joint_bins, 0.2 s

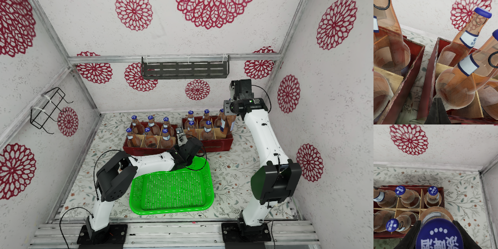R joints 4 99 105 -50 2 0, 466 -275 321, 74 1 -68, 5 -100 4, 41. L joints -55 122 83 -1 -49 -48, 411 -52 142, 92 2 -40, 14 -95 26, 0. Camera -128 -63 865, 67 0 -74, -1 -100 -1

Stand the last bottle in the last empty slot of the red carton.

128 129 129 127 128 128 0 128 128 128 128 128 128 0
